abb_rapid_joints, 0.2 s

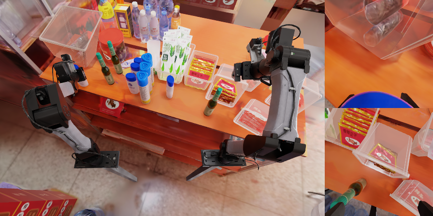R joints -13 75 98 -83 -6 -13, 274 -350 306, 49 1 -87, 3 -100 0, 92. L joints 19 101 53 17 5 1, 462 462 107, 83 21 -52, 25 -97 2, 57. Camera -158 -9 859, 45 -1 -89, -1 -100 0
T_ROB_R: MoveAbsJ [-12.7,75.3,97.7,-83.5,-6.0,-12.6], vmax, fine, tool0;
T_ROB_R: g_MoveTo 92.0;
T_ROB_L: MoveAbsJ [19.3,100.7,53.0,17.2,4.6,1.0], vmax, fine, tool0;
T_ROB_L: g_MoveTo 56.8;

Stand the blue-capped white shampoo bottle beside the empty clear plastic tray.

T_ROB_L: MoveAbsJ [19.3,101.3,51.0,20.1,3.6,0.6], vmax, fine, tool0;
T_ROB_L: g_MoveTo 52.0;
